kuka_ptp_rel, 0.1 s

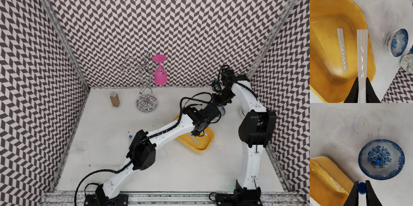R joints 1 127 123 -76 -10 -8, 468 -267 128, 14 17 -97, 18 -97 -15, 14. L joints -58 137 134 -61 -13 -92, 330 -153 127, 41 -24 -88, 51 -74 44, 13. Camera -111 68 878, 63 1 -78, 0 -100 -1

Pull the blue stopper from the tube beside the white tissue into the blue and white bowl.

R: PTP_REL {A1 -0.42, A2 1.27, A3 1.50, A4 -0.17, A5 -0.10, A6 -0.39}
R: GRIP(0.0)
L: PTP_REL {A1 0.06, A2 1.08, A3 1.57, A4 -0.08, A5 -0.32, A6 -0.48}
L: GRIP(0.0)
